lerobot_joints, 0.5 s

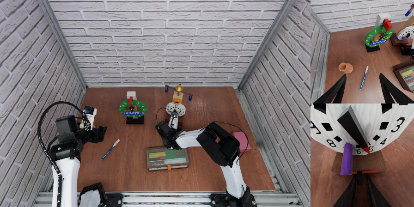R joints 47 122 64 8 48 42, 409 -58 31, 83 -20 -52, -24 -97 0, 23. L joints 18 49 50 -43 23 18, 272 319 239, 76 -17 -63, -21 -98 2, 73. Camera -108 50 896, 62 0 -79, 0 -100 0
{"right_j1.pos": 46.6, "right_j2.pos": 122.3, "right_j3.pos": 64.1, "right_j4.pos": 8.5, "right_j5.pos": 48.0, "right_j6.pos": 41.6, "right_grip.pos": 24, "left_j1.pos": 17.7, "left_j2.pos": 49.4, "left_j3.pos": 50.3, "left_j4.pos": -43.3, "left_j5.pos": 23.1, "left_j6.pos": 18.4, "left_grip.pos": 77}

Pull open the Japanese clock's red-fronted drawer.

{"right_j1.pos": 46.5, "right_j2.pos": 122.4, "right_j3.pos": 64.6, "right_j4.pos": 8.9, "right_j5.pos": 47.3, "right_j6.pos": 41.1, "right_grip.pos": 13, "left_j1.pos": 17.7, "left_j2.pos": 49.4, "left_j3.pos": 50.3, "left_j4.pos": -43.3, "left_j5.pos": 23.1, "left_j6.pos": 18.4, "left_grip.pos": 77}
